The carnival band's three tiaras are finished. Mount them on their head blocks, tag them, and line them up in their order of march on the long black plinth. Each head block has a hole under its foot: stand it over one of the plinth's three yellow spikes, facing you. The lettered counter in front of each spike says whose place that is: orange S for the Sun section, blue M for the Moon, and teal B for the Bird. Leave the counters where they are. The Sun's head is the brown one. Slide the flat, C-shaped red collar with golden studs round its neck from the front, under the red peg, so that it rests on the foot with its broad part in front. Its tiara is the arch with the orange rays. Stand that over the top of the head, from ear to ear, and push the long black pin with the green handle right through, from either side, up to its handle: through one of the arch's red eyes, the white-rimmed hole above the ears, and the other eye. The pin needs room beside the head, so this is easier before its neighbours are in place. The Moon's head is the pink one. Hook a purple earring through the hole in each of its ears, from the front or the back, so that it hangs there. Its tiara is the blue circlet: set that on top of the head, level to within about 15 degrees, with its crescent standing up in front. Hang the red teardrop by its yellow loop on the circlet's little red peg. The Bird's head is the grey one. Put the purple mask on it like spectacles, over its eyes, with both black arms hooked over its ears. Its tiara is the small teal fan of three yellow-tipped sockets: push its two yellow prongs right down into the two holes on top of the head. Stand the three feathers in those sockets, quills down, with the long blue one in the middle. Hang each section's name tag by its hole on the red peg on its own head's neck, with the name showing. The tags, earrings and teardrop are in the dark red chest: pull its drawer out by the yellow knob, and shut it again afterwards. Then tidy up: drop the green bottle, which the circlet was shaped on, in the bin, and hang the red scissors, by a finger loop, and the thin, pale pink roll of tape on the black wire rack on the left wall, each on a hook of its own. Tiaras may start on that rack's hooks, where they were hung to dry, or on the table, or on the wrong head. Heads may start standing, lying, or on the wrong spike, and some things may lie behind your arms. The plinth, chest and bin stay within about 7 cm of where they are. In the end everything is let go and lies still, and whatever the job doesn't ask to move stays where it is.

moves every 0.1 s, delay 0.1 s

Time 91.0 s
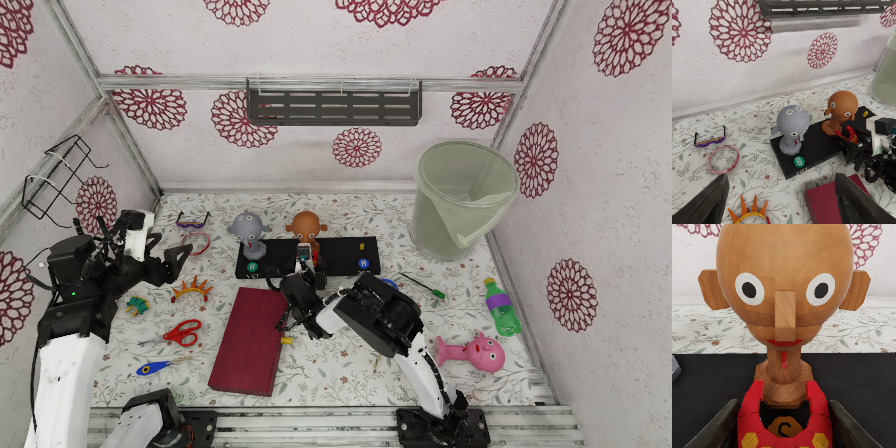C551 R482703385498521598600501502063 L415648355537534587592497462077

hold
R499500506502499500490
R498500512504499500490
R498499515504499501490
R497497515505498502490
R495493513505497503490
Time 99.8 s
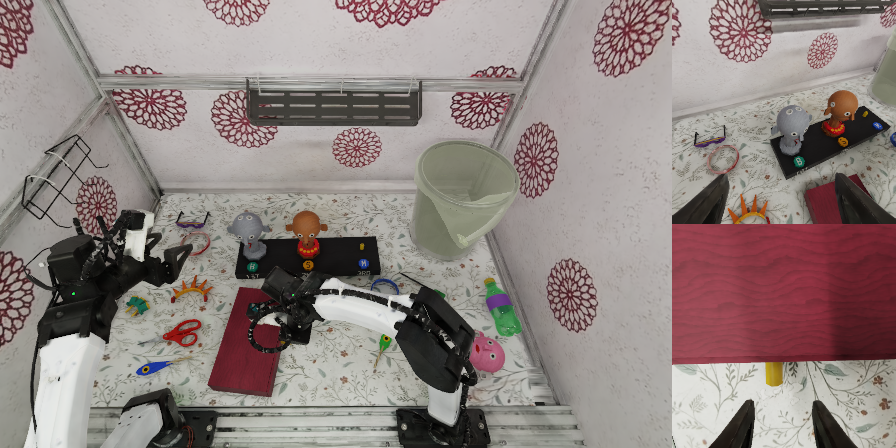C551 R473705329474596505513498599042 L415648355537534587593497462077

R504503493497499498500
R504503495498499498500
R503502497
R502502498
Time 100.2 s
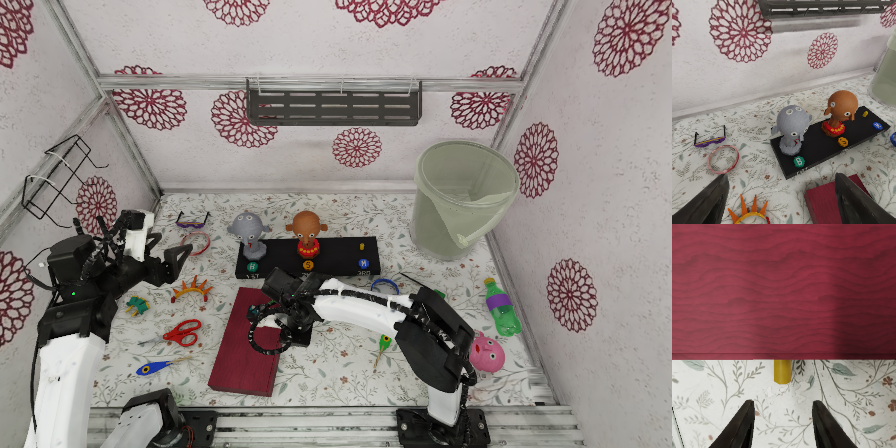C551 R474705327475597503512500599042 L415648355537534587593497462077

R502501499
hold
hold
R497510501500501500495
R494517502501501501495
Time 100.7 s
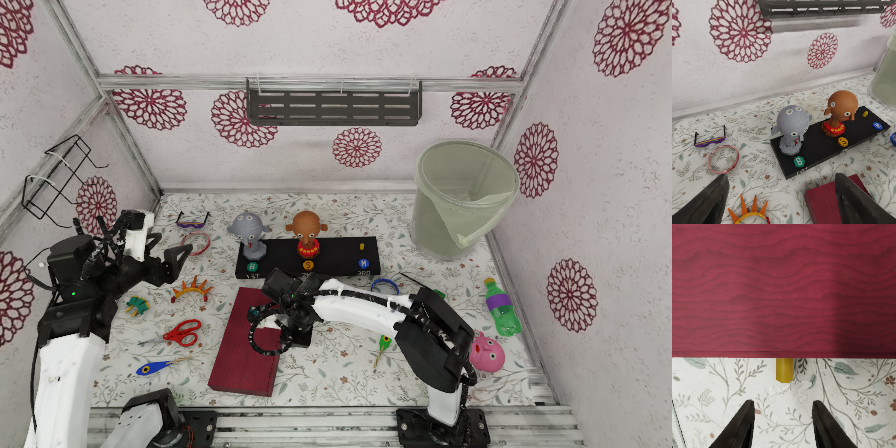C551 R474706327476597502512500599040 L415648355537534587593497462077

R492520503
R493521503
R492516504502502502500
R493513504502502502500
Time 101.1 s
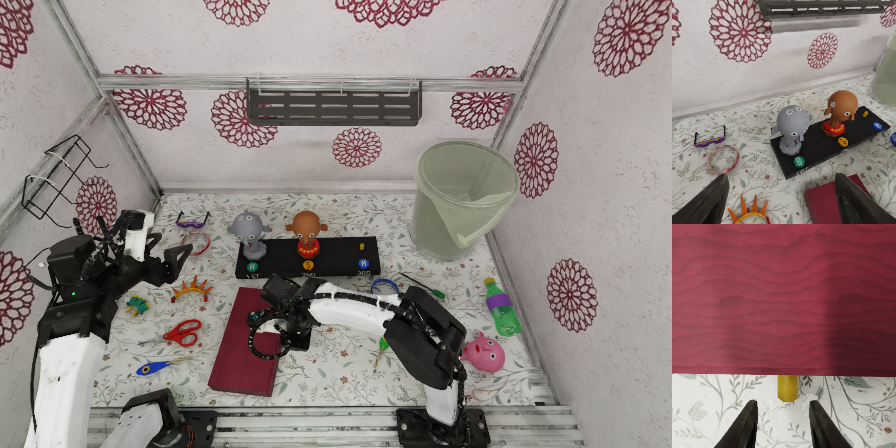C551 R473712326477597502511501599037 L415648355537534587593497462077

R494510504502502502500
R496510503
R498510503
R498511502501502500500
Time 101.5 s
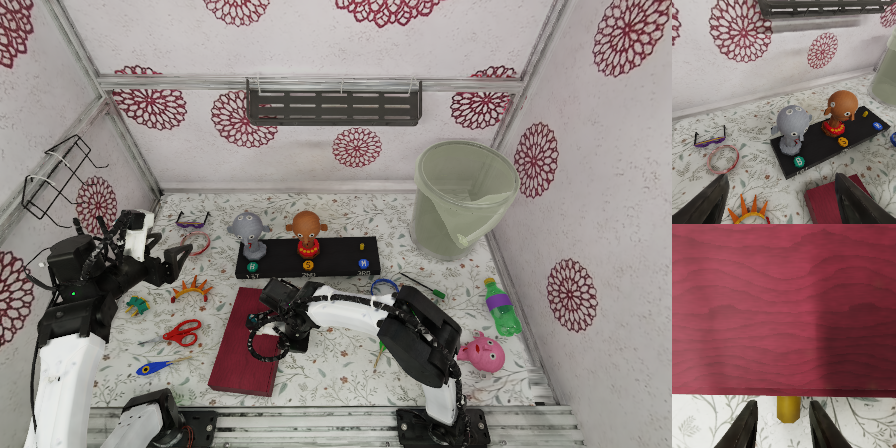C551 R472715326476597502510501599037 L415648355537534587593497462077

R498511503
R498509503
R498505503
R499503503
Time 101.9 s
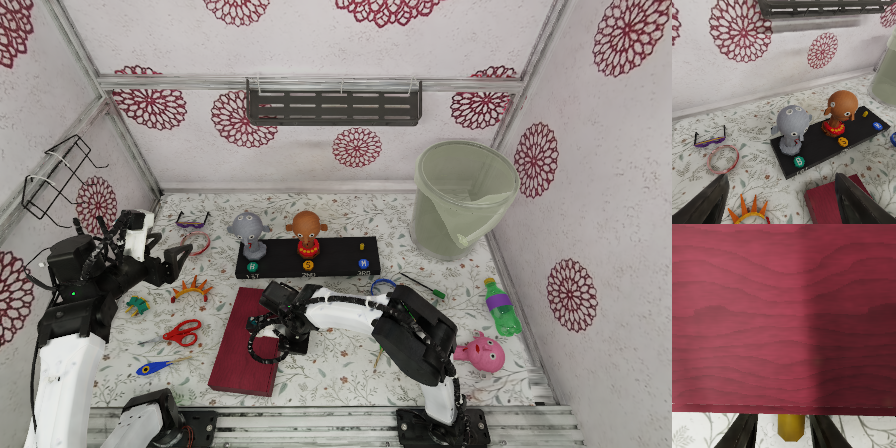C551 R472717326476597501510501599037 L415648355537534587593497462077

R499502503501502500471
R500503503501502500471
R500502503501502500485
R500502501500501500493
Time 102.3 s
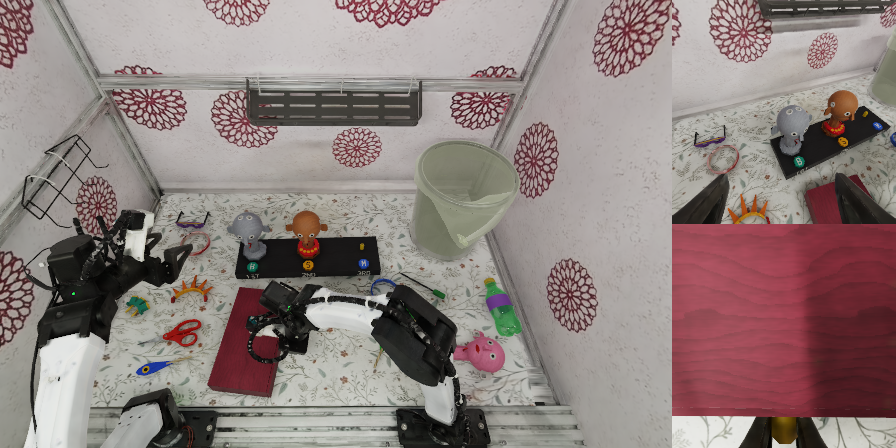C551 R472717327476597503511500599016 L415648355537534587593497462077

R500502501500501500493
R500502500500501500493
R500502500
R500502500
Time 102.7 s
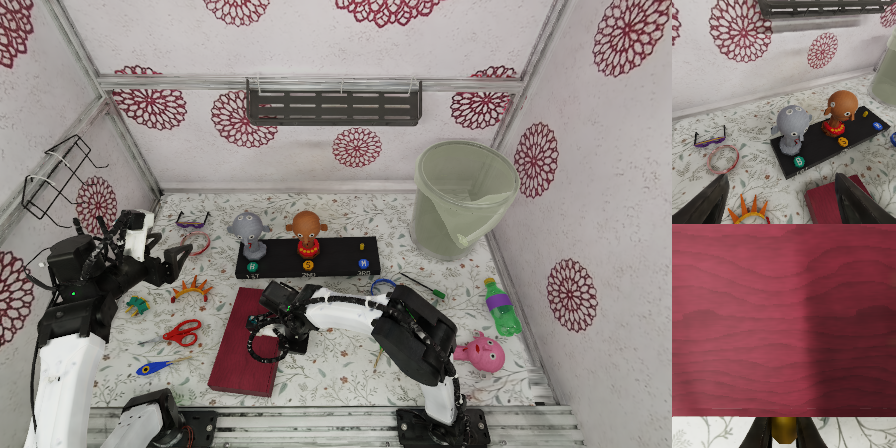C551 R472717327476597503512500599016 L415648355537534587593497462077

R500502501
R500502500
R500502500
R500502500
R500502500
R500502501
R500502500
R500502500
R500502500
R500502500
R500502501
R505502500
R511502501500499501490
R521502499
R530502497
R537502496
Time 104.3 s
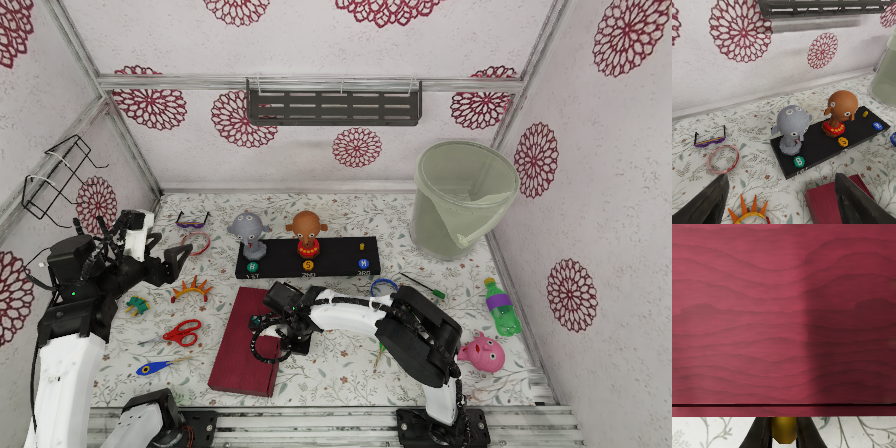C551 R474717326473596503513500599016 L415648355537534587593497462077

R539501495500498497490
R540501495500498497490
R541501495500498496490
R539500495500498496490
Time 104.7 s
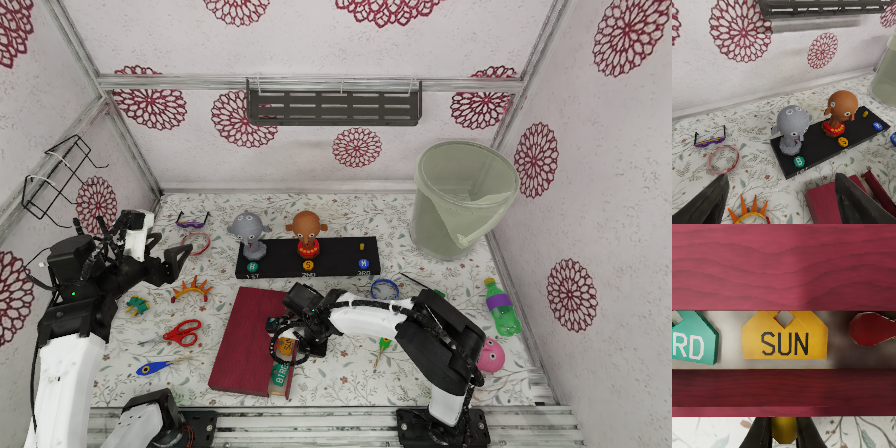C551 R485718325473596503513500599016 L415648355537534587593497462077

R536500496499498496490
R531499496499498496490
R528499496499498496490
R525499497499498496490
